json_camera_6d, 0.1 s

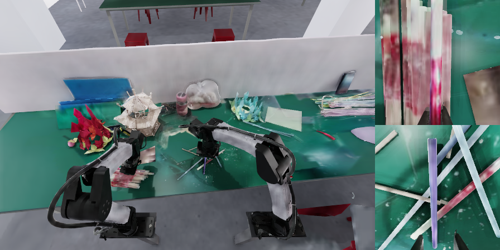R 97 161 855, 4 60 80, 99 11 -13, 27. L -286 217 825, -35 55 76, 10 -78 61, 9. Camera 825, -1 -63 -78
{"right": {"position": [0.097, 0.161, 0.855], "rotation": [0.163, -0.794, 0.586, 0.986, 0.106, -0.130], "gripper": 0.027}, "left": {"position": [-0.286, 0.217, 0.825], "rotation": [-0.931, -0.292, -0.220, 0.101, -0.783, 0.614], "gripper": 0.009}}

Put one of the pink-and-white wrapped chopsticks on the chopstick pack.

{"right": {"position": [0.090, 0.162, 0.860], "rotation": [0.171, -0.793, 0.585, 0.985, 0.124, -0.119], "gripper": 0.027}, "left": {"position": [-0.292, 0.233, 0.830], "rotation": [-0.920, -0.318, -0.228, 0.109, -0.768, 0.632], "gripper": 0.004}}
